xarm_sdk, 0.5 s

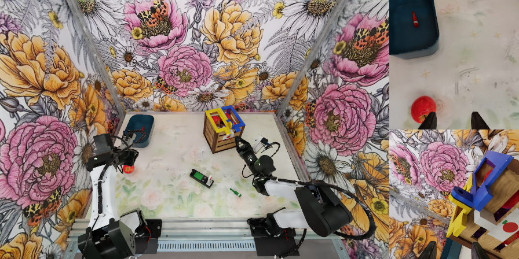R 350 -160 221, 91 40 13, 29 -38 -88, 36. L 278 345 203, 64 -18 -74, -26 -97 1, 36. Camera -138 63 879, 64 -1 -77, 0 -100 1
right.set_servo_cartesian([350.2, -160.4, 220.8, -81.6, -27.5, -70.1])
right.set_gripper_position(332)
left.set_servo_cartesian([277.6, 345.3, 202.6, 179.4, -41.8, -14.4])
left.set_gripper_position(332)

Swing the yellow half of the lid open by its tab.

right.set_servo_cartesian([357.5, -150.0, 210.0, -90.4, -10.0, -66.5])
right.set_gripper_position(335)
left.set_gripper_position(336)
